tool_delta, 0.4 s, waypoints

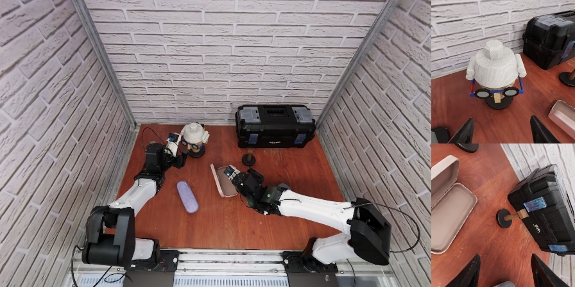R 144 733 416, -2 54 84, 54 -70 46, 58. L -145 705 528, 39 36 85, 91 2 -42, 62. Camera 900, 1 78 62, 100 -2 0

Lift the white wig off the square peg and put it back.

R583488492444507455501 L493493498503499497501
